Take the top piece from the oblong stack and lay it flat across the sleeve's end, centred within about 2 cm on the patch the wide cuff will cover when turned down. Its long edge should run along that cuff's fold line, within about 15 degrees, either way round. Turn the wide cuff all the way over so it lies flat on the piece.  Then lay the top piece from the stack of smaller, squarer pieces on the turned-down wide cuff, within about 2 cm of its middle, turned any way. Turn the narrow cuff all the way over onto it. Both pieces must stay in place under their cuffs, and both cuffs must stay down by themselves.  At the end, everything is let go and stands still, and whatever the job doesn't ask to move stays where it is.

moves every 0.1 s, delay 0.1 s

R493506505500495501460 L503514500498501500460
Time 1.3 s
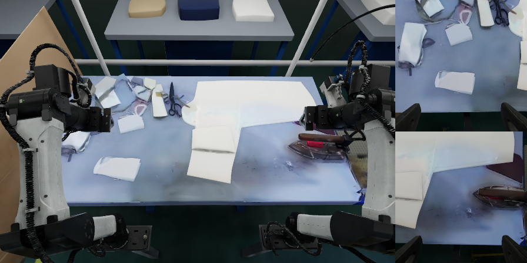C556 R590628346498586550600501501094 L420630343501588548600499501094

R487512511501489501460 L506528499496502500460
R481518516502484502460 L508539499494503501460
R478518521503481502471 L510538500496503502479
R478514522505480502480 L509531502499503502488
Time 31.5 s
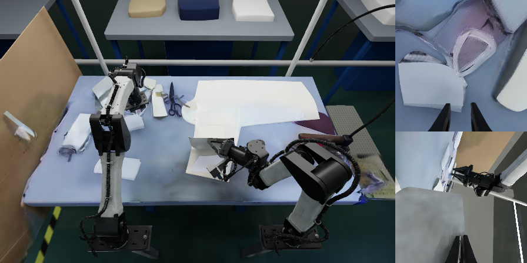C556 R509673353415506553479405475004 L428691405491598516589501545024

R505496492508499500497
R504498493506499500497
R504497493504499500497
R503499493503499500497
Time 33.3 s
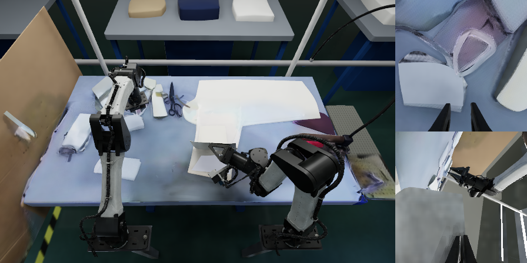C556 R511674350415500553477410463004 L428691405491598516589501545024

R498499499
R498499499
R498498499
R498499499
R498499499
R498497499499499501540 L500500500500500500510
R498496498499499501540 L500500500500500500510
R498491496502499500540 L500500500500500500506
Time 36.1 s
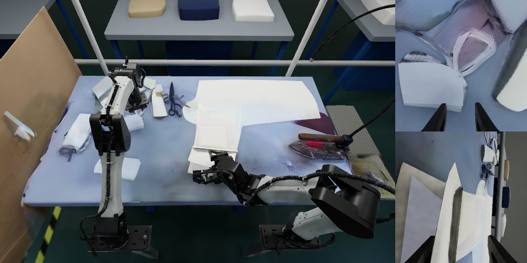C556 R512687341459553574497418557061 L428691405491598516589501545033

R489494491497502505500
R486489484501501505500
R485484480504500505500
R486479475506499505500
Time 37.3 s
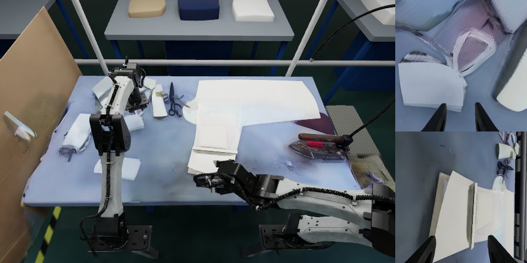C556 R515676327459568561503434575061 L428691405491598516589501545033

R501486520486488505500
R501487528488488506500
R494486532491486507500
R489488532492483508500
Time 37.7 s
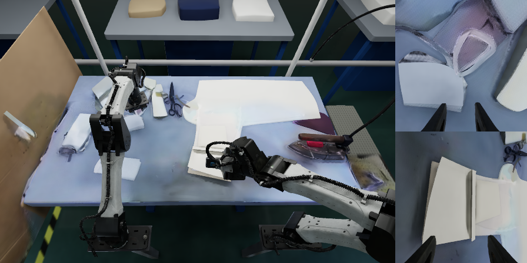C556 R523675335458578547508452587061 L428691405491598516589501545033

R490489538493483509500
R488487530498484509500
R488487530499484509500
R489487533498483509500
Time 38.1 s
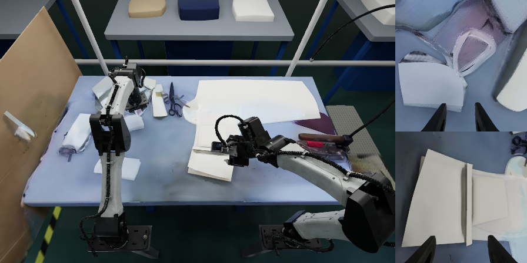C556 R526677345453582534507465594061 L428691405491598516589501545033

R493488545497485509500
R494488536500486508500
R494490532499485508500 L501506498
R494491533498485509500 L502513496
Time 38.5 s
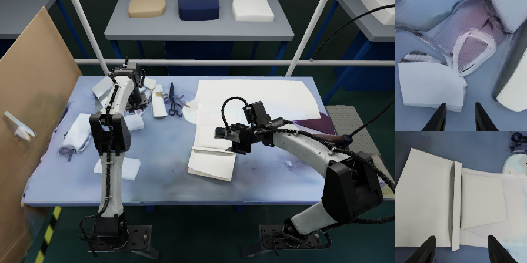C556 R528677356448582524506476597061 L428691405491598516589501545033

R497493543496486509500 L502519494
R498494534499487508500 L502512497
R498495530498486508500 L502506502505499499500
R498495531497486508500 L503503505506499500500
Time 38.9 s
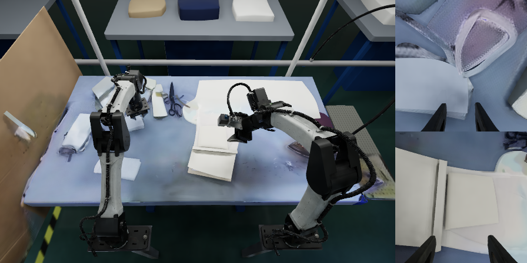C556 R531678367444582514505486599061 L428699402491599511589503545033

R500496539496487509500 L503506502505499500500
R500499531497488508500 L503505503504499500500
R500500521496488508500 L503505502503500500500
R497498516497488507500 L503503503504500500500
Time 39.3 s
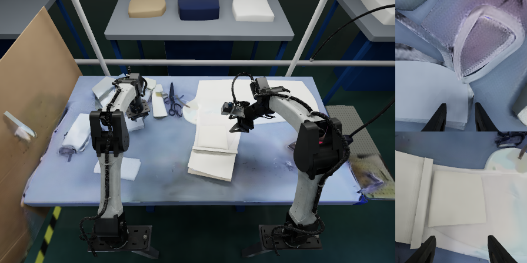C556 R533679379441580507503494600061 L428702402491599513589502546033

R497497518498489507500 L503504501
R498499516499490507500 L503503500
R498500512500490507500 L503501500
R497500510500491507500 L503502500
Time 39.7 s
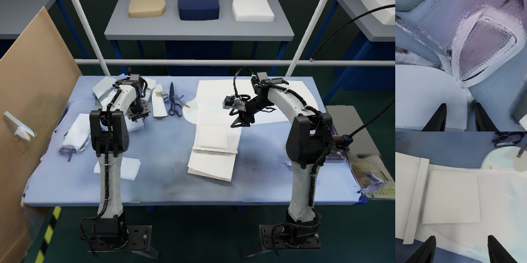C556 R535679385439579499500501600061 L429703403491598515589501546033

R495500509501491507500 L503503499
R495499510502492507500 L503504499
R496500510502492506500 L503504500
R496500510502492506500 L503506499
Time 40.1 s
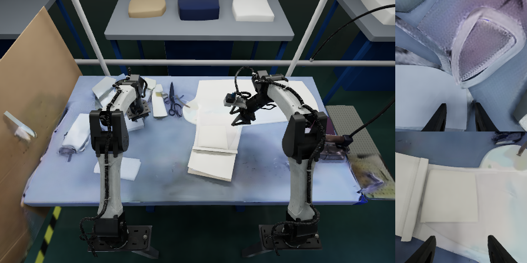C556 R536679387438578496499505600061 L429703403491598515589501546033

R496501509503492506500 L503505499
R495501504503492506500 L503506499
R494501502504493506500 L503505499
R493500503505493506500 L503505499
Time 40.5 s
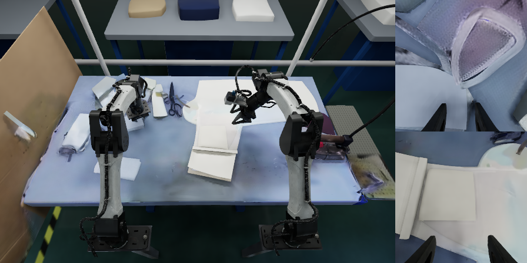C556 R536680389438578494499507600061 L429703403491598515589501546033

R493500505506493506500 L503506499
R493500505506493506500 L503505499
R494500505505494505500 L503505499
R496500504505495504500 L503505499
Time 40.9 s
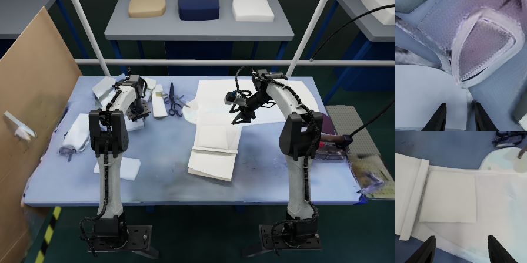C556 R535680389435576493495506600061 L429703403491598517589501546033

R498499503504497502500 L503505499
R499499503503498501500 L502505499
R500499503 L501505499
R501500503 L502505499
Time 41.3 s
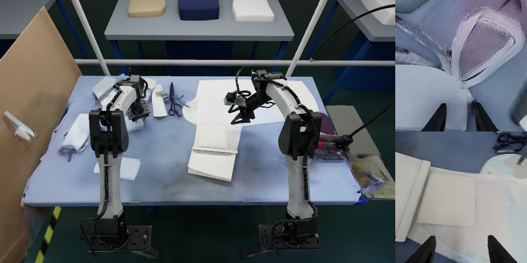C556 R534679389434574493492503600061 L429703403490598517589501546034

R501500502 L501505499
L501504499
L501504499
L501504499
L501504499
L501504499
L501504499
L501504499499500499467
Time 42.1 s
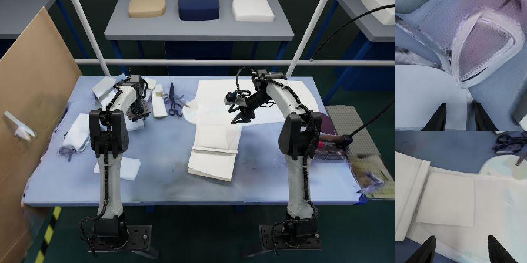C556 R535679389434574493492502600061 L429703403490598517589501546034

L501504499499500499467
L502505498498500499485
L497505495497500500493
L497505495497500500493
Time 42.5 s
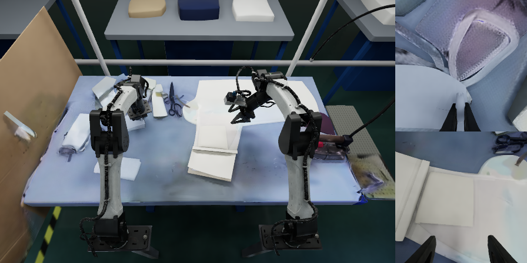C556 R534679389434574493492502600061 L430703404491598519589500546008

L497505495497500500493
L497505495497500500493
L497504496497500500493
L499504497
L499504497
L499504497
L499503497
L499503497
L499503497
L499503497
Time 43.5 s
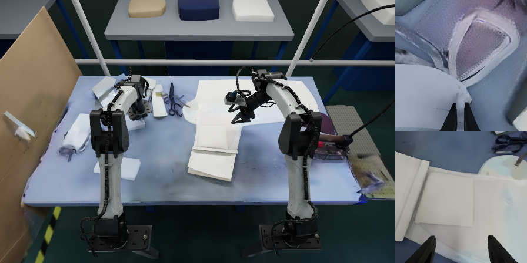C556 R534679390434574493492502600061 L430703404491598518589500546008

L499503497
L499503497
L499503497
L499503497
L503487495
L506471492
L512450487
L517430486
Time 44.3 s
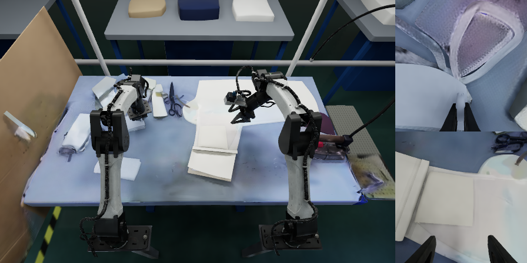C556 R535679390434575493492502600061 L430702400492599511589502546008

L530420483506503499493
L527430490509503499493
L534429482511505498493
L533435481513505497493
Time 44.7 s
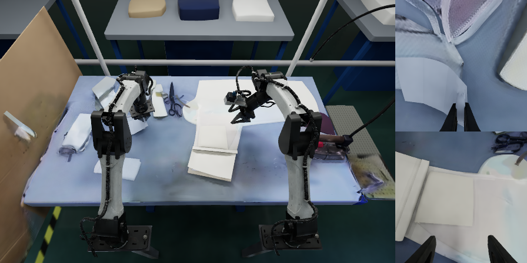C556 R535679390434575493492502600061 L439693394494600507591503541008

L535442477513505497493
L537446481515505496493
L529452493516503496493
L529455496517503495493
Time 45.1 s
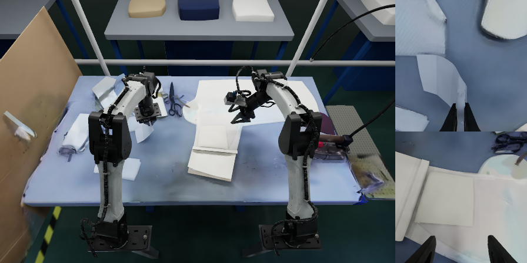C556 R535679390434575493492502600061 L449687382496600503594502534008

L531455496518504495493
L535454490518505494493
L531453496518504494493
L533452497519504493493
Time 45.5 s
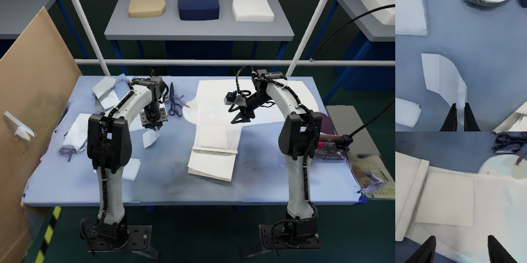C556 R535679390434575493492502600061 L457685375499600504596500527008

L533455495518503493493
L536457489517504493493
L531457494517503493493
L532457494517503492493
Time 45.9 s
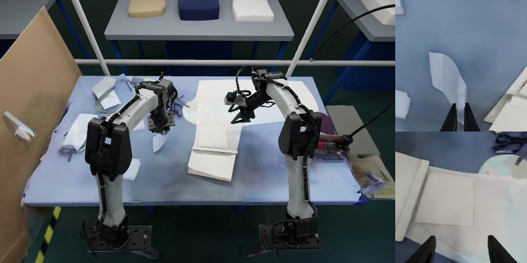C556 R535679390434575493492502600061 L466682367502600504598497521008

L533457493517503491493
L536457488517504491493
L532458493517503492493
L534458491517504491493
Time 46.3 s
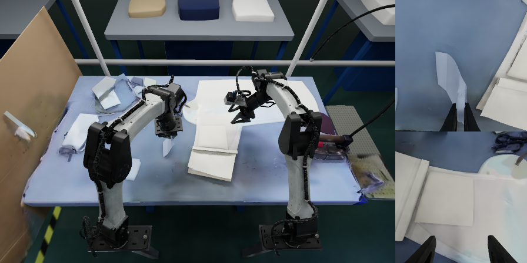C556 R535679390434575493492502600061 L475680360505600505599494515008

L534459491516503490493
L537459486516504489493
L532459492516503489493
L534461491515503489493
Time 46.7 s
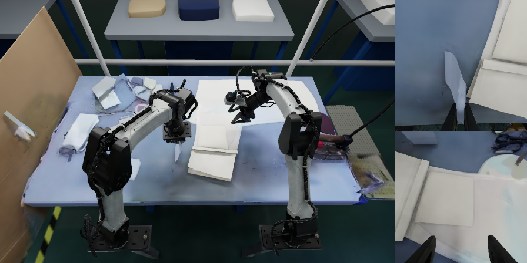C556 R535679390434575493492502600061 L483678354508600506599492509008

L537463492515502489493
L541466488515503489493
L535466492515502489493
L536471496515501488493
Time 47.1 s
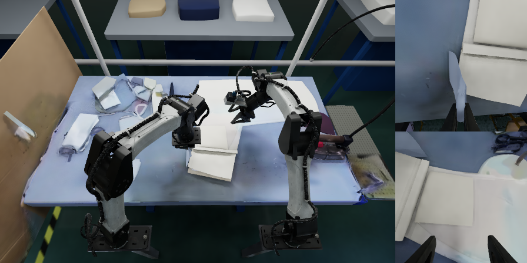C556 R535679390434575493492502600061 L494678346510599506599490501008

L538477501515499488493
L544482501514499488493
L539481503514499489493
L539490507512498490493
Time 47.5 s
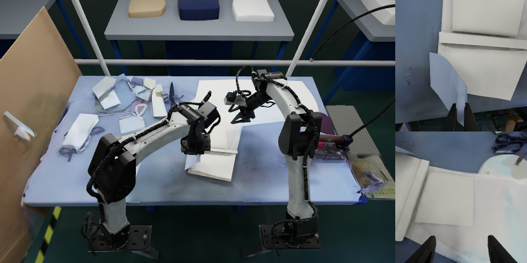C556 R535679390434575493492502600061 L503679342514599508599486498008

L539499511511497491493
L542506512511496492493
L537498513512497491493
L538497514513497490493
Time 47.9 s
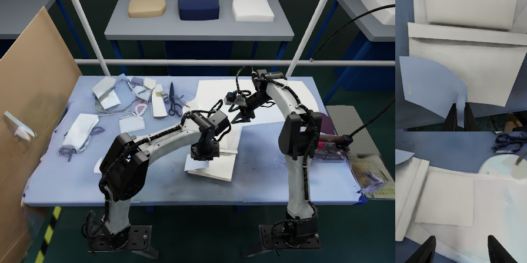C556 R535679390434575493492502600061 L511688340513599506599487498008

L537496517514496490493
L537501517513496491493
L532497516513497492493
L530492517513497491493
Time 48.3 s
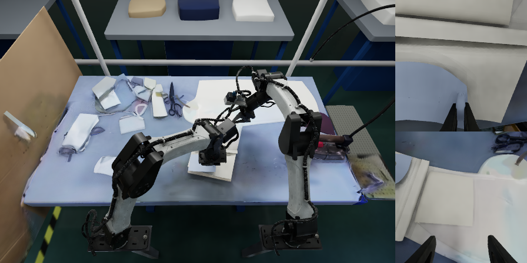C556 R535679390434575493492502600061 L517696339513599506599487498008

L527487519514497490493
L526487519514497490493
L525487517513497491493
L523487516512497492493
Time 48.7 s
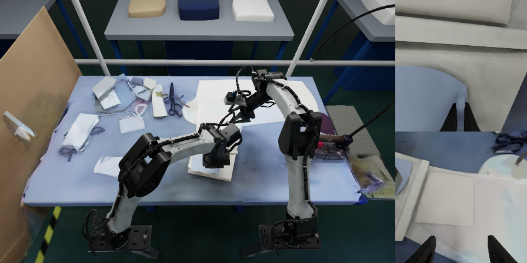C556 R535679390434575493492502600061 L520699340515599508599485499008

L522487515512497492493
L523488515511498492493
L525490514511498491493
L526491514511498491493
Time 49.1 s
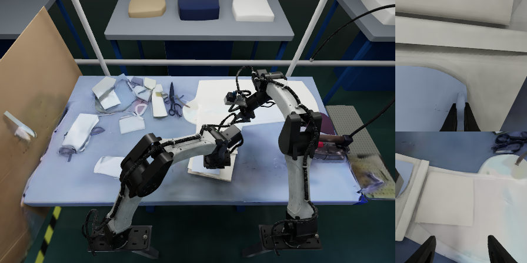C556 R535679390434575493492502600061 L520700340514599509599486499008

L526491514511498491493
L526491514510499491493
L526490514510499490493
L526490514510499490493
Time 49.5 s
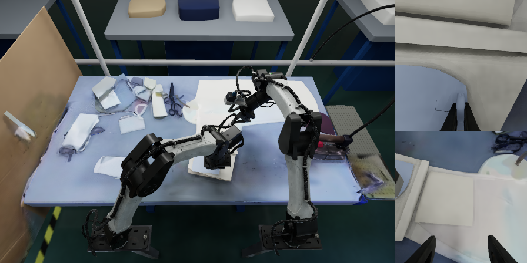C556 R535679390434575493492502600061 L520700340513599510599487500008

L526490514510499490493
L526490514510499490493
L526490514510499490493
L526490514510499490493
L526490514510499490493
L526490514510499490493
L526490514510499490493
L526490514510499490493
L526490514510499490493
L526490514510499490493
L500500500500500500493
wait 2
L502500500
L504493501
L506486502
L510486504504500497493
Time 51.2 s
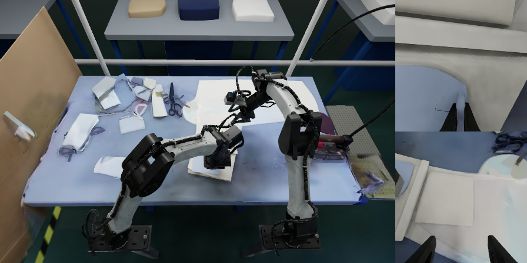C556 R535679390434575493492502600061 L520700340512599509599488500008

L514486506506499494493
L515486507508499493493
L517486509509499491493
L519487510510499490493
L522488511511498489493
L525488512513498488493
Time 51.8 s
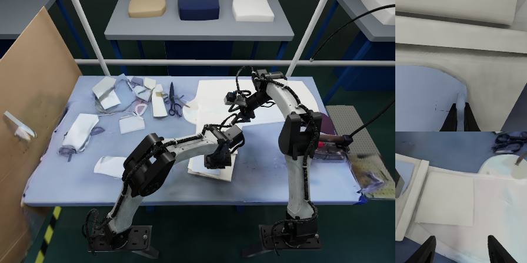C556 R535679390434575493492502600061 L520700340511599509599489500008

L525488511513498488493
L525488512512498488493
L525488512511499488493
L525488511510499488493
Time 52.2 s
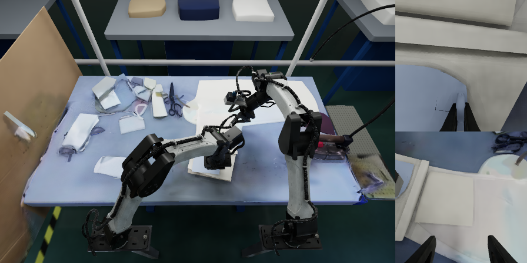C556 R535679390434575493492502600061 L520701340512599511599488501008

L525487511510499488493
L525487511510499488493
L525487512511499488493
L525487512511499488493
L525487511510499488493
L525487511510499489493
L525487511510499489493
